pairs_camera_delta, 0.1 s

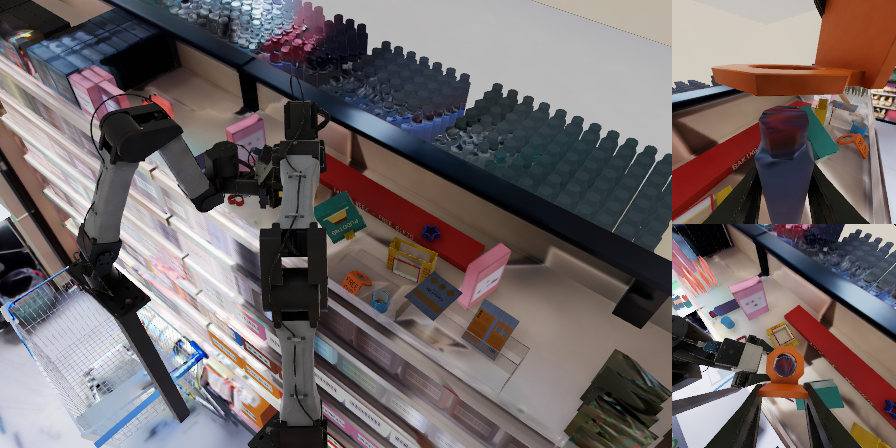R -81 -140 1145, -12 -11 99, 99 -11 11, 43. L -86 -87 1257, 100 7 3, -4 76 -65, 42. Camera 1023, 0 -66 -75

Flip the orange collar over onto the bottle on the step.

R: position x=+2 y=+4 z=-9 rotation rx=-0.1 ry=+0.0 rz=+0.0 grip=-43 | L: position x=+0 y=+0 z=+0 rotation rx=+0.0 ry=+0.1 rz=+0.1 grip=-42
